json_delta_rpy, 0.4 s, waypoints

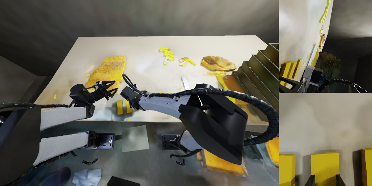R 260 15 20, 41 8 -91, 20 -98 0, 28. L 314 147 148, 64 -76 -12, 27 8 96, 58. Camera 45 -15 571, 46 1 -89, 0 -100 -1

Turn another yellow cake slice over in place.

{"right": {"position": {"x": -0.4, "y": -1.4, "z": -5.9}, "rotation": {"roll": -0.1, "pitch": 0.2, "yaw": 0.1}, "grip": 0.22}, "left": {"position": {"x": 0.0, "y": -0.1, "z": -0.1}, "grip": 0.64}}
